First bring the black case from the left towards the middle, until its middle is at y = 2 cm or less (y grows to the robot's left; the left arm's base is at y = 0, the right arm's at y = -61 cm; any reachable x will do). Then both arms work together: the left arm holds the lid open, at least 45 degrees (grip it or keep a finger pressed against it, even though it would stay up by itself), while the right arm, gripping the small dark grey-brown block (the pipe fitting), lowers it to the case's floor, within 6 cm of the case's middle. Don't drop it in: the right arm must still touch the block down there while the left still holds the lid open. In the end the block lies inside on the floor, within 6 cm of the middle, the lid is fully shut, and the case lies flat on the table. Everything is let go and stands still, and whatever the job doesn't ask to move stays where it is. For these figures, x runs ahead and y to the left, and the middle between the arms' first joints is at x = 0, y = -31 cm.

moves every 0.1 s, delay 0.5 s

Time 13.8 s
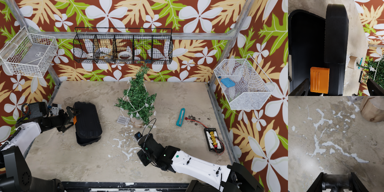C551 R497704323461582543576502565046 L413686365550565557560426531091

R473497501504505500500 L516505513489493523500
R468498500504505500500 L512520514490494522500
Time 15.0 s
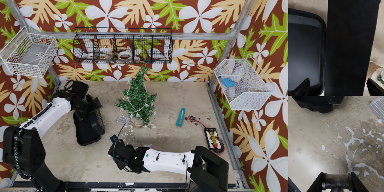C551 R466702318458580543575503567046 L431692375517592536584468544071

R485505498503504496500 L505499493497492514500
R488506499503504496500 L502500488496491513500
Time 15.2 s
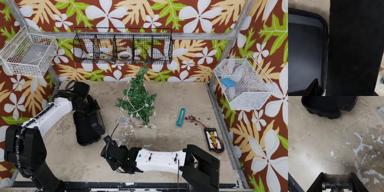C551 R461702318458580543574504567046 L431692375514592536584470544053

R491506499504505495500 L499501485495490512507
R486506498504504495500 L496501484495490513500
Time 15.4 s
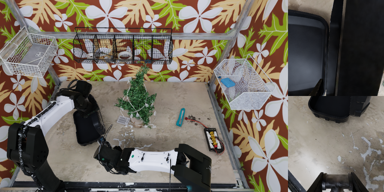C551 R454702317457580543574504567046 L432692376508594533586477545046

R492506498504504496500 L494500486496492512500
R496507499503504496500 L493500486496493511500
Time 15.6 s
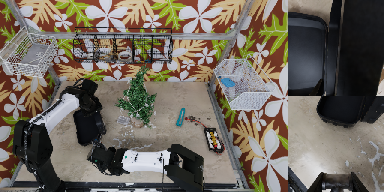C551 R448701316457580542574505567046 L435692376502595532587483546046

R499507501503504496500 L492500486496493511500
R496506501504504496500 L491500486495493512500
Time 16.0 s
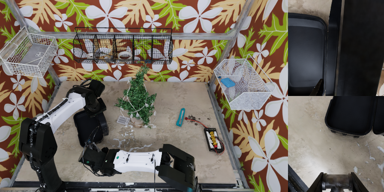C551 R442701314457580543574504567046 L438692374495596529585489552046

R498506499504503496500 L490500485495495511500
R499507500504503496500 L490500484495495511500
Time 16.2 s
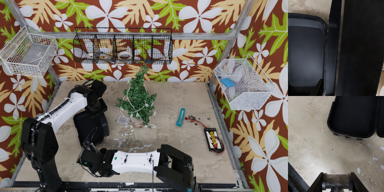C551 R441701314457580542575504567046 L438692373493596528584491554046

R500507500504504496500 L490500485496496511500
R502507500504504496500 L489500486496497510500
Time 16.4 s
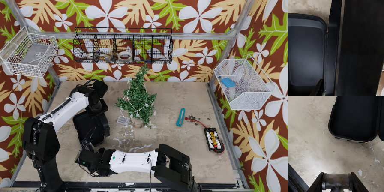C551 R439701314457580543575504566046 L438693373490596526583494555046

R505507501504504496500 L489500487497497510500
R506506501504504496500 L489500489497498509500
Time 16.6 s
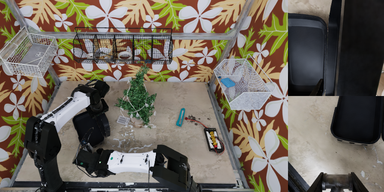C551 R438701314457580543574504567046 L439693372488596525582495556046

R506506502504504496500 L489500489497498509500
R506506502504503496500 L489500490497498509500
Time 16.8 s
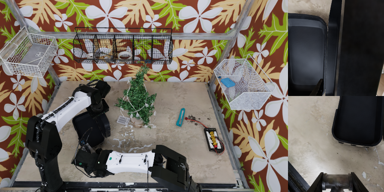C551 R437701314457580543574504567046 L439693372487596524582497558046

R505506502504503496500 L489500490497498509500
R506507502504503496500 L488500489497498509500
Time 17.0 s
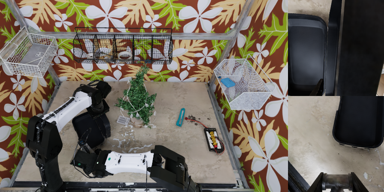C551 R436701313457580543574504567046 L439693371486596524581497558046

R506507502504503496500 L489500489497498509500
R506507501504503496500 L489500489497498509500
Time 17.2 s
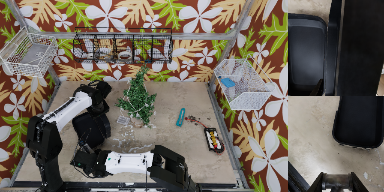C551 R437702313457580543575504566046 L439693371486596524581498558046

R506507501504503496500 L489500489497498509500
R506507502504503496500 L489500489497499509500
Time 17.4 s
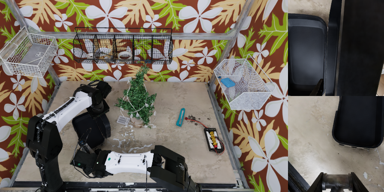C551 R437701313457580543575504566046 L439693371486596523581498558046

R506507502504503496500 L489500489497499509500
R506507502504503496500 L489500490497499508500
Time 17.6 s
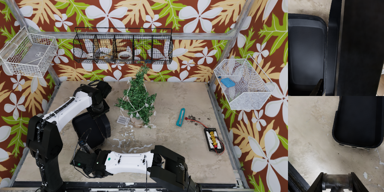C551 R437701313457580543575504566046 L439693371486596523581498559046

R506507502504503496500 L488500491497499508500
R506507502504503496500 L488499492498499507500
R505506501503503497500 L488499492498499507500
R504504500502502498500 L488499492498499507500
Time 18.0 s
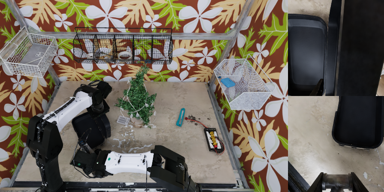C551 R437701313457580543575504566046 L439693371485596523581499559046

R503502501 L488500492498499507500
R503501501 L488499492498499507500
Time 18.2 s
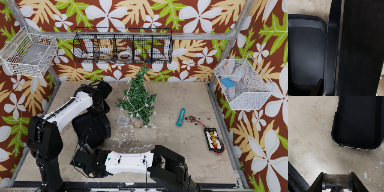C551 R437702314458580543575503566046 L439693371485596523581499559046

R502502501 L489499492498499507500
R502502501 L489500492498499507500
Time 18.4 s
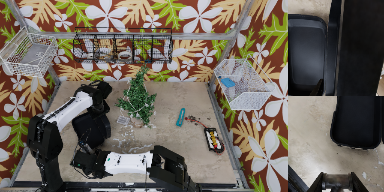C551 R437703314460580545575501566046 L439693371485596523581499559046

R502502500 L489499492498499507500
R502501500 L490499493498499507500
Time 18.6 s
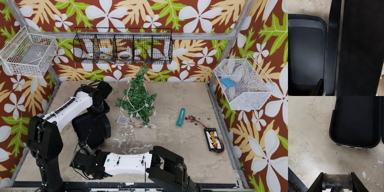C551 R437703314460580546576500565046 L439693371484596523581499559046

R502502500 L490499493498500507500
R502502500 L490499493498500506500
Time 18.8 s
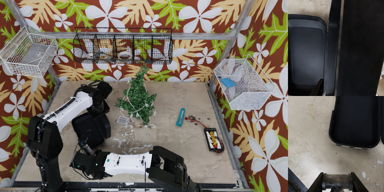C551 R437703314460579546576500565046 L439693371484596523581499559046

R502502500 L491499494498500506500
R502502500 L491499494498500506500
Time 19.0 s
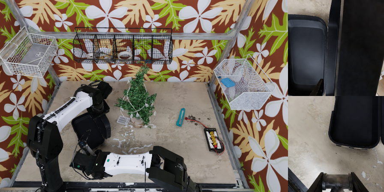C551 R437703314460579546576500565046 L439693370484596523581500559046

R497502514 L492500495498500505500
R492502528 L494501496499500505500
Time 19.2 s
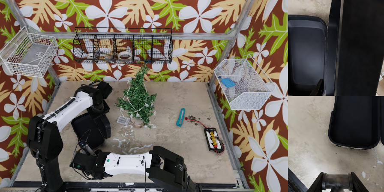C551 R437703314460579546576500565046 L439693370483596522580500559046

R489501535500501499500 L495502497499500504500
R488500542 L497503498499500504506
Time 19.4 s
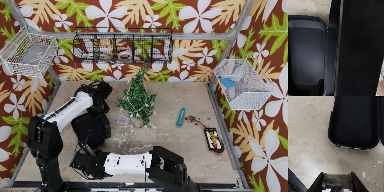C551 R437703314460579546576500565046 L438693370483596522580500559046

R487499542 L499504499499500503500
R487500535 L500504500
R486502534498497499500 L499504500
R487503535498497499500 L499504500
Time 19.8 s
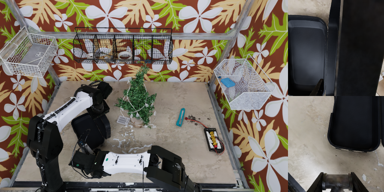C551 R435704319461579547577499564046 L438693370483596522580500559046

R487503531498497499500 L499504499
R487507533498497499500 L499504499
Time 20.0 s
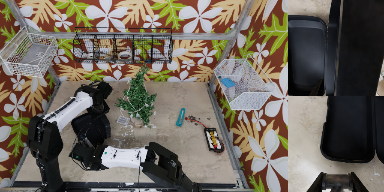C551 R433703326462579549579499562046 L439693370483596522580500559045

R486511533498497499500 L499504499
R489510523498497499500 L499504499
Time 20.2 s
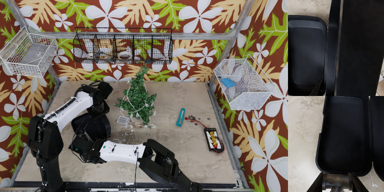C551 R430703334463579549579499562046 L439693370483596522581501559045

R490516519497497499500 L499504499
R491518515497497499500 L499504499
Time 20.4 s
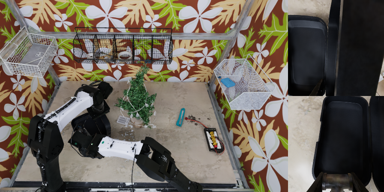C551 R428704338463578549579499561046 L439693370483596522581501559045

R488516514498497500500 L498504500
R492518508498497500500 L498503499
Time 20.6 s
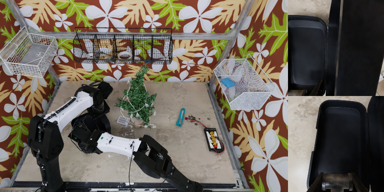C551 R425704344463578550579499561046 L439693370483596522581501559045

R496517504498497500500 L498503499
R498514502498497500500 L499503499
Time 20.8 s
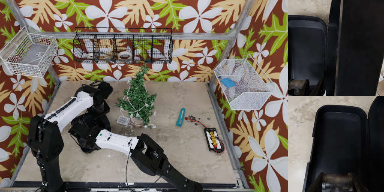C551 R424708348464579550580499560046 L439693370482596522581501559045

R498513503499497501500 L499503499
R498510503499497502500 L499503499
